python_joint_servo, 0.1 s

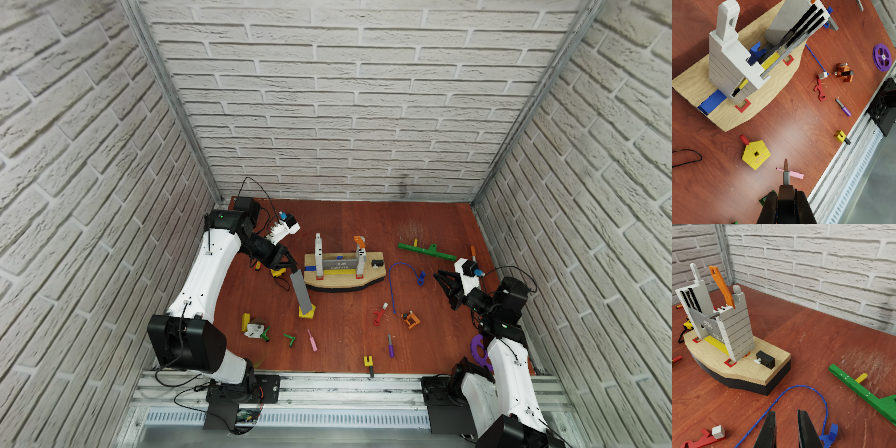R joints -22 45 23 -3 -60 -22, 266 -256 206, 75 63 -22, 64 -77 0, 14. L joints -4 88 89 -83 39 30, 277 176 250, 6 -64 -77, -63 -62 47, 11. Camera -107 56 915, 62 -1 -79, 1 -100 2
right.servo_j([-0.388, 0.778, 0.403, -0.060, -1.048, -0.392])
right.gripper.move(0.014)
left.servo_j([-0.077, 1.534, 1.562, -1.442, 0.682, 0.525])
left.gripper.move(0.011)

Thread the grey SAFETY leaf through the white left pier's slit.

right.servo_j([-0.395, 0.777, 0.411, -0.070, -1.055, -0.393])
left.servo_j([0.017, 1.601, 1.520, -1.487, 0.695, 0.250])
left.gripper.move(0.000)
